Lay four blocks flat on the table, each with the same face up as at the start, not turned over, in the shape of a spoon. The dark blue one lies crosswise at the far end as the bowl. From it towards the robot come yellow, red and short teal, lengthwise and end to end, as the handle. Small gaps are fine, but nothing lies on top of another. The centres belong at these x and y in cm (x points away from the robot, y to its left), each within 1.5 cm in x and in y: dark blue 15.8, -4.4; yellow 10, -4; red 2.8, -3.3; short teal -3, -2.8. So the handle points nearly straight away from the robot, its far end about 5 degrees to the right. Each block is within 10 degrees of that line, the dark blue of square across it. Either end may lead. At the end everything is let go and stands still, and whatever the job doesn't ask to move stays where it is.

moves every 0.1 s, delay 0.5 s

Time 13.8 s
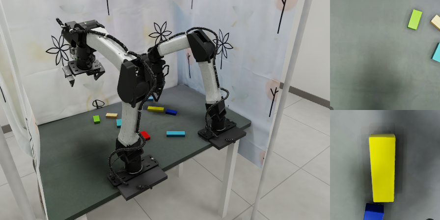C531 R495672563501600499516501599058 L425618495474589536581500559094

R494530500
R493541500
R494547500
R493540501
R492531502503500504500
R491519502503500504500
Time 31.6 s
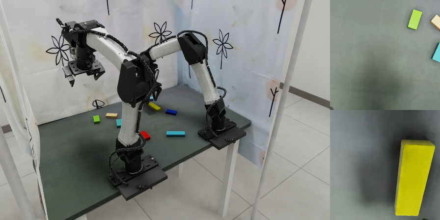C531 R487677563502600498575500567050 L425618495474590536581500559094

hold
hold
R501505502500500501507
R503509505501501502507
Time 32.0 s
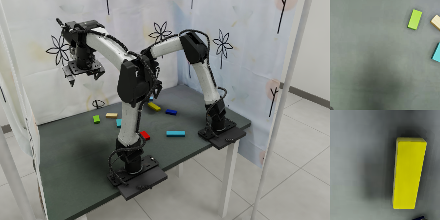C531 R487675563501600499575500566050 L425618495474590536581500559094

R507516510502502503500
R509523514503503504500
R507529514503502505500
R502531514503501505500
R497523509503499505500
R493515506503498504500
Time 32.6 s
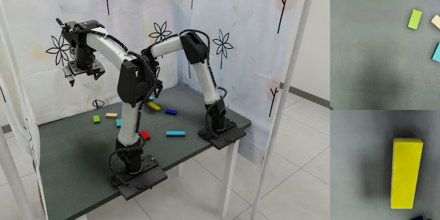C531 R489675564501600499576500565057 L425618495474590536581500559094

R494512503502497503500
R496511501501497502500
R497511500501498502500
R498511500
